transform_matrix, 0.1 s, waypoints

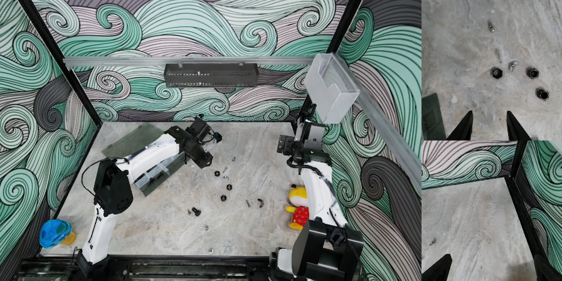R 400 -400 245, 76 -15 -64, -20 -98 0, 92. L 396 -55 136, 24 -34 -91, -80 -60 2, 38. Camera -109 -85 866, 64 1 -76, 1 -100 -1
right matrix: 0.623 -0.197 0.757 0.400 -0.128 -0.980 -0.150 -0.400 0.772 -0.004 -0.636 0.245; gripper: 0.092
left matrix: 0.553 -0.798 0.240 0.396 -0.720 -0.603 -0.344 -0.055 0.419 0.017 -0.908 0.136; gripper: 0.038

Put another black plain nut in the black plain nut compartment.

right matrix: 0.617 -0.195 0.763 0.399 -0.125 -0.981 -0.149 -0.399 0.777 -0.003 -0.629 0.245
left matrix: 0.597 -0.759 0.262 0.388 -0.689 -0.652 -0.318 -0.078 0.412 0.010 -0.911 0.094
